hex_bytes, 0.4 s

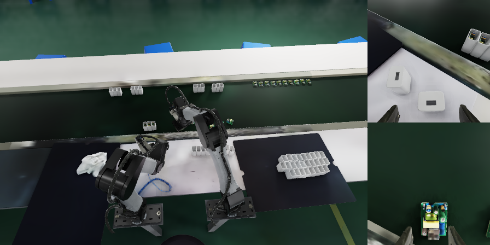R -30 976 634, -18 95 25, 81 0 58, 40. L -216 907 448, -53 56 63, 78 2 63, 66. Camera 984, -1 83 56, 100 1 0

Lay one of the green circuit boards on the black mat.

7FC80280580080080092181B8017EC80080080047F
